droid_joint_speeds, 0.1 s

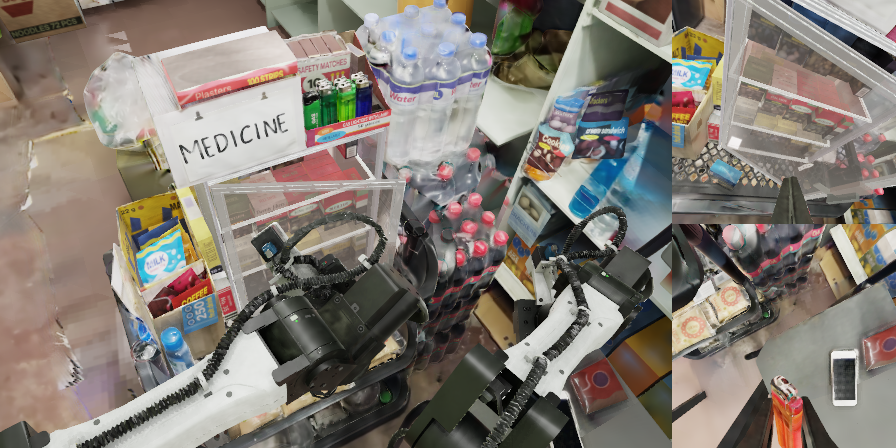R joints -65 69 53 -60 -20 -44, 151 -418 127, 41 -7 -91, -31 -95 -7, 19. L joints -73 94 91 -52 -61 -77, 252 -83 297, 92 0 -40, 17 -90 40, 0. Camera -127 -4 855, 60 -20 -77, -30 -95 1

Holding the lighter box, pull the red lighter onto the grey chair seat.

[-0.24, 0.11, -0.33, 0.31, 0.21, 0.08, 0.83, -0.01, -0.08, -0.38, 0.04, -0.09, 0.16, 1.00]
